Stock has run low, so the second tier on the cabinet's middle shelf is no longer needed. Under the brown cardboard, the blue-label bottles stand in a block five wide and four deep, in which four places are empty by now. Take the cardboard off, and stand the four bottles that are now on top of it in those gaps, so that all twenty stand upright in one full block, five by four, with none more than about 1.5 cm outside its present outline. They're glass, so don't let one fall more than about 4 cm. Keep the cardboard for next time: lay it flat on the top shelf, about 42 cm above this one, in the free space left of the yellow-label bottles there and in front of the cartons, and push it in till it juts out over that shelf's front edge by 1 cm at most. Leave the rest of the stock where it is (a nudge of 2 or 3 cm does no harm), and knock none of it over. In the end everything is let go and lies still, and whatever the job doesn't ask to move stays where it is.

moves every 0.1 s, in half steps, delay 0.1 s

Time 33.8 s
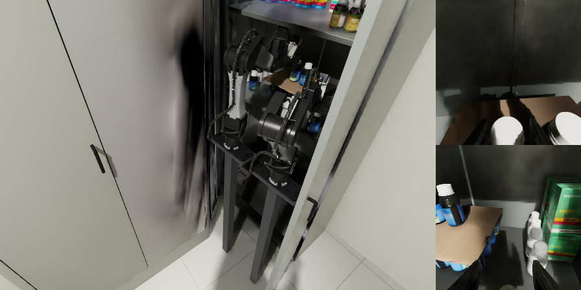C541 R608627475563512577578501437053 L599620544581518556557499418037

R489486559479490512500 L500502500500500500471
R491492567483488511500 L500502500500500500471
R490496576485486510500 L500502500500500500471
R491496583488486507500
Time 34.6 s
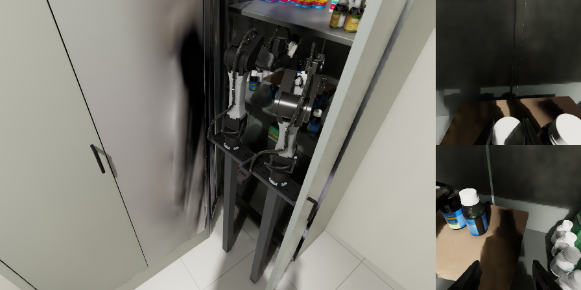C541 R606622498550528582585499448053 L599619545581520556557499418030

R484488594491480505500 L434456502504484499490
R484492591489480506500 L415464501504480499490
R484496578491482505500 L397476505504476499490
R484498565491484505500 L396492503500474500490
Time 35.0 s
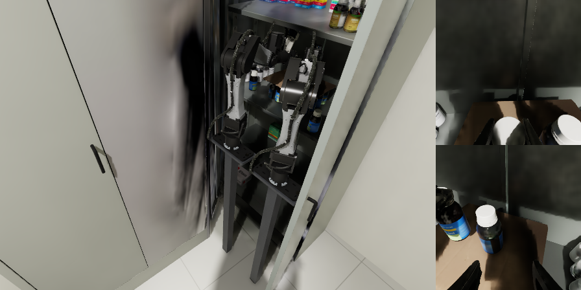C541 R605620512542532585589500455053 L592613545577519561562500422030

R485500557491484502500 L396502503498474501490
R485502544493488501500 L422500500500480500490
R486502530494490499500 L422496500502480499490
R488506517494494499500 L416496499502480499490
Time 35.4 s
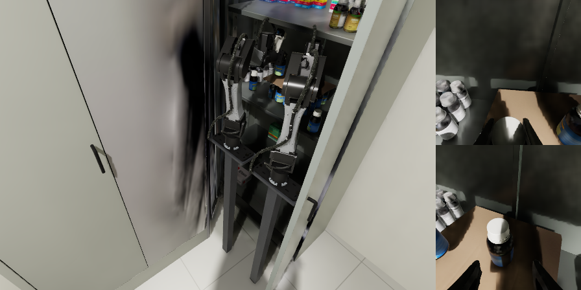C541 R604619519537535586592501460053 L578613547569519570572500430030

R492502515497494500500 L402498501502476499490
R493502514 L422494497502480499490
R493502514 L425494497502482499490
R493502514 L421498498502480499490
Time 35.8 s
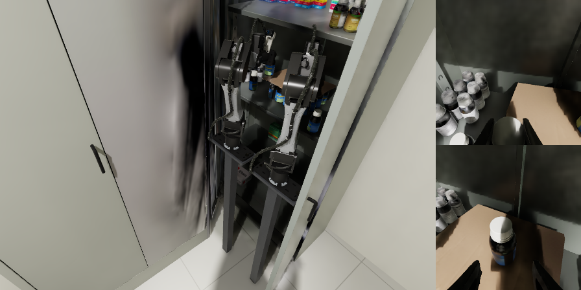C541 R604619519536536586592501461053 L566614549560519578579500439030

R495500512 L403502500500476500490
R495498507 L425500494500482500490
R498498504 L437516493502486499490
L438536494502486499490
